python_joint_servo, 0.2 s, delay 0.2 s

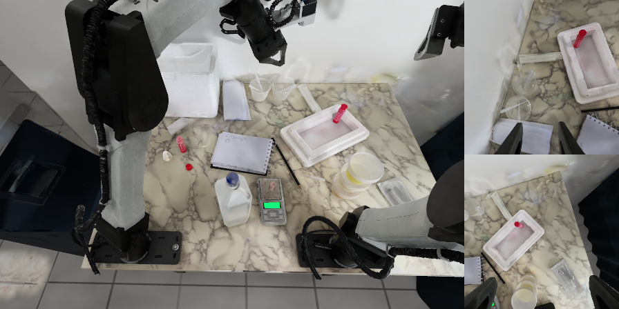R joints -29 78 99 -83 -6 -11, 258 -351 313, 46 -13 -88, -27 -96 0, 94. L joints -32 120 120 -59 20 40, 409 -90 210, 23 -54 -81, -96 -25 -10, 37. Camera -83 6 560, 52 2 -86, 2 -100 -1
right.servo_j([-0.505, 1.356, 1.731, -1.457, -0.108, -0.198])
right.gripper.move(0.094)
left.servo_j([-0.555, 2.095, 2.090, -1.034, 0.343, 0.705])
left.gripper.move(0.037)

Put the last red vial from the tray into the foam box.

left.servo_j([-0.663, 2.146, 2.026, -0.829, 0.281, 0.534])
left.gripper.move(0.038)
